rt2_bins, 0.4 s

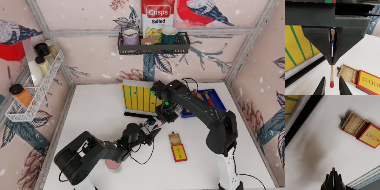R 322 -46 152, -5 7 -100, -82 -57 0, 3. L 300 -15 133, 55 -80 -25, -82 -57 1, 24. Camera -121 64 888, 65 0 -76, -2 -100 -1

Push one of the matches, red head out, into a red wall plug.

0 128 128 128 128 128 128 255 128 128 128 127 128 127 192
